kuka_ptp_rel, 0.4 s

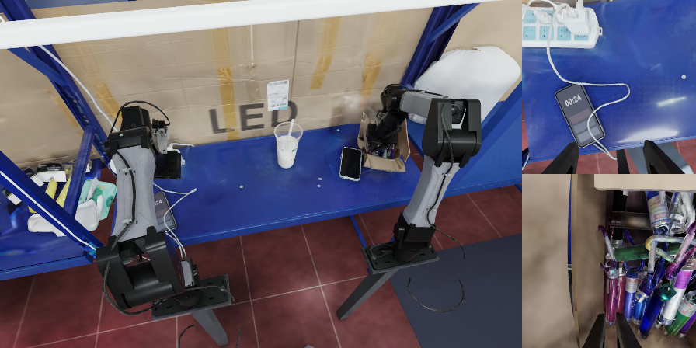R joints -13 108 79 -53 -5 11, 373 -376 57, 15 6 -99, -39 -91 -12, 11. L joints 5 69 71 -65 7 12, 278 321 212, 45 -6 -89, -14 -99 -1, 58. Camera -248 159 815, 61 -12 -79, -19 -98 -1

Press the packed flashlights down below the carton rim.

R: PTP_REL {A1 0.05, A2 -0.07, A3 -0.06, A4 -0.03, A5 -0.03, A6 -0.11}
R: GRIP(19.4)
L: GRIP(59.3)
